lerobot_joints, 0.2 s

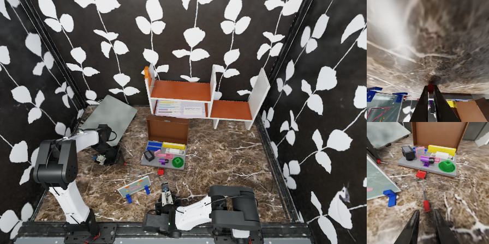R joints 88 101 43 -12 58 66, 152 -1 44, 85 15 -50, 18 -98 1, 28. L joints 1 108 66 -51 23 -88, 315 240 17, -4 -40 -92, 100 -1 -3, 12. Camera -131 -64 882, 65 -1 -76, 0 -100 2
{"right_j1.pos": 88.2, "right_j2.pos": 100.6, "right_j3.pos": 42.8, "right_j4.pos": -12.0, "right_j5.pos": 57.7, "right_j6.pos": 66.1, "right_grip.pos": 29, "left_j1.pos": 0.5, "left_j2.pos": 108.2, "left_j3.pos": 66.2, "left_j4.pos": -50.6, "left_j5.pos": 23.3, "left_j6.pos": -88.1, "left_grip.pos": 13}

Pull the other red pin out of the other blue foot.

{"right_j1.pos": 88.2, "right_j2.pos": 100.6, "right_j3.pos": 42.8, "right_j4.pos": -12.0, "right_j5.pos": 57.7, "right_j6.pos": 66.1, "right_grip.pos": 29, "left_j1.pos": 0.4, "left_j2.pos": 108.1, "left_j3.pos": 65.0, "left_j4.pos": -48.3, "left_j5.pos": 23.8, "left_j6.pos": -89.2, "left_grip.pos": 0}
